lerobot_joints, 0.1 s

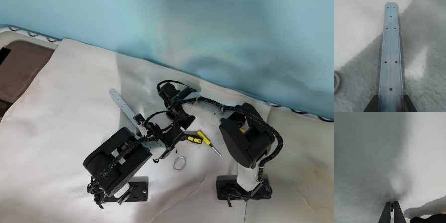R joints 40 114 74 -49 0 80, 274 1 17, 1 2 -100, -65 -76 -3, 5. L joints -47 99 29 -13 -57 -80, 255 163 18, 66 52 -55, 61 -79 -1, 31. Camera -7 53 867, 36 0 -93, -2 -100 -1
{"right_j1.pos": 39.9, "right_j2.pos": 113.8, "right_j3.pos": 73.8, "right_j4.pos": -48.6, "right_j5.pos": -0.4, "right_j6.pos": 80.4, "right_grip.pos": 5, "left_j1.pos": -47.0, "left_j2.pos": 98.8, "left_j3.pos": 29.0, "left_j4.pos": -12.5, "left_j5.pos": -56.6, "left_j6.pos": -79.8, "left_grip.pos": 33}

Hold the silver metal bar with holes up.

{"right_j1.pos": 40.5, "right_j2.pos": 109.2, "right_j3.pos": 74.9, "right_j4.pos": -51.9, "right_j5.pos": 1.6, "right_j6.pos": 77.6, "right_grip.pos": 0, "left_j1.pos": -47.2, "left_j2.pos": 85.5, "left_j3.pos": 28.5, "left_j4.pos": -17.8, "left_j5.pos": -56.4, "left_j6.pos": -72.6, "left_grip.pos": 0}
